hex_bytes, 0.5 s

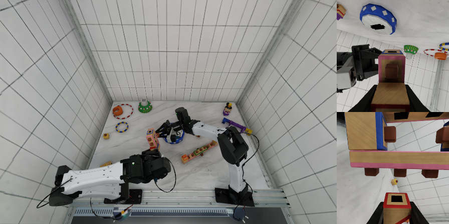R -59 701 423, -93 19 -31, -31 -88 37, 31. L -72 659 303, 9 55 83, -97 25 -6, 31. Camera 893, 0 76 65, 100 0 0

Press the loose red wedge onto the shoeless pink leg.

87F7EE80C798824804FFF8057F78027FA7FF7D8FFF
